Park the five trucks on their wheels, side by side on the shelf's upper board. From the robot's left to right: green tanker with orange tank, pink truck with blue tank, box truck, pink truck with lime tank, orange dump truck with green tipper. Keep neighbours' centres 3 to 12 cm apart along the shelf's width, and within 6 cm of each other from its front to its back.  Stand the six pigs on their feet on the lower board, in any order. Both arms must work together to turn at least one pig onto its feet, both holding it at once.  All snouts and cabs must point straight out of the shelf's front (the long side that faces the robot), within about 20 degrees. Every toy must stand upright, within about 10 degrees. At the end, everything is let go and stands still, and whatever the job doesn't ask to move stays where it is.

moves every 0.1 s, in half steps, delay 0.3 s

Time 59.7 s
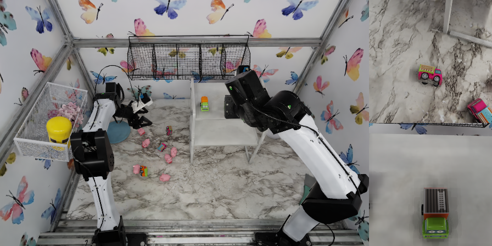C550 R541615372500558582600498502041 L459675407570566529535504406068

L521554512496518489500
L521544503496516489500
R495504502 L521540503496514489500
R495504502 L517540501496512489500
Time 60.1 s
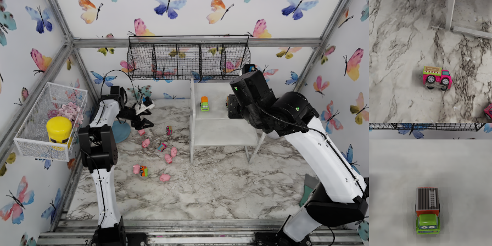C550 R543612370500556583600499500041 L461685413574564523526505404068

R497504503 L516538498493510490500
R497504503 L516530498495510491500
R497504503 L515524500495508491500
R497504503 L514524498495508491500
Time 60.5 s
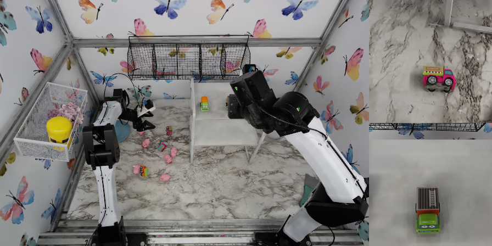C550 R543612370500556583600499500041 L462690414576562520522505403068

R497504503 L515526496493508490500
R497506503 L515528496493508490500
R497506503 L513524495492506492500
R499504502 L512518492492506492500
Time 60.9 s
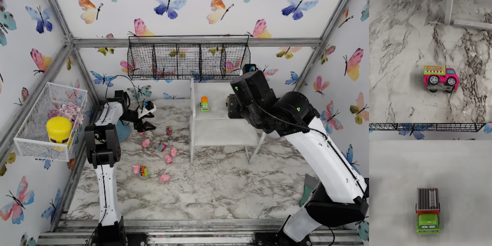C550 R543612370500556583600500500041 L462692415577561519520506402068

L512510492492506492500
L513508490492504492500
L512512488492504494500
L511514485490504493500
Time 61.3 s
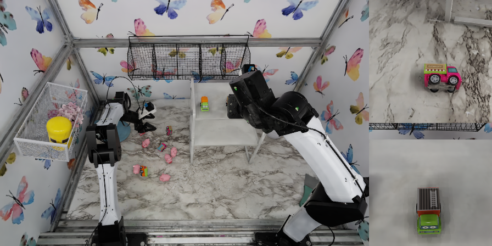C550 R543612371500556583600499500041 L462694416578560518519506402068

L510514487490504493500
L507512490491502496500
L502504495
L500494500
